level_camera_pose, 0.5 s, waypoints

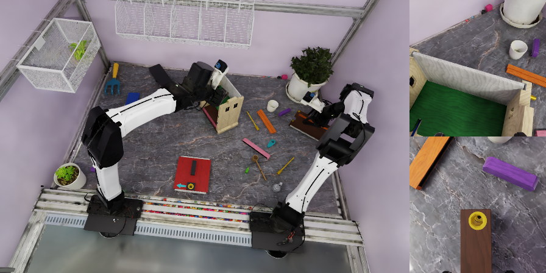R 470 795 554, -42 87 28, 59 2 81, 36. L 76 650 578, 60 56 57, 71 -5 -70, 47. Camera 888, 2 87 50, 100 -2 0
R617699388458587528559502581036 L519662395560556557571495430047

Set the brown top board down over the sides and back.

R616699389460587529558499581036
